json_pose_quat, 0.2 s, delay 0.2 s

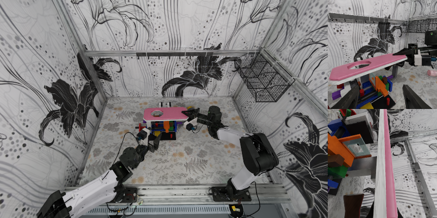R 398 -66 222, 46 88 -10, 22 0 97, 14. L 243 109 260, 85 -53 6, -53 -85 0, 64. Camera -129 58 895, 64 0 -77, -1 -100 -1
{"right": {"position": [0.398, -0.066, 0.222], "rotation": [0.094, 0.249, 0.700, 0.663], "gripper": 0.014}, "left": {"position": [0.243, 0.109, 0.260], "rotation": [0.202, 0.659, -0.189, 0.700], "gripper": 0.064}}

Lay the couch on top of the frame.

{"right": {"position": [0.396, -0.065, 0.205], "rotation": [0.153, 0.192, 0.686, 0.685], "gripper": 0.000}, "left": {"rotation": [0.203, 0.658, -0.189, 0.700], "gripper": 0.065}}
